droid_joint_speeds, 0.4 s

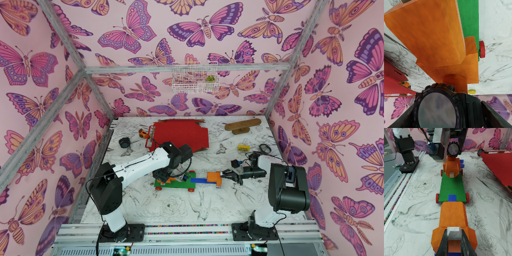R joints -9 94 45 -57 -71 -107, 230 -175 125, 5 95 -31, 100 -6 0, 15. L joints -49 103 82 -78 -26 61, 251 129 136, 23 39 -89, -92 38 -7, 73. Camera -107 -27 906, 63 0 -77, -1 -100 -1

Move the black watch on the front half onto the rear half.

[0.00, 0.00, 0.00, 0.00, 0.00, 0.00, 0.85, 0.06, -0.11, 0.23, -0.21, 0.09, 0.09, 0.64]
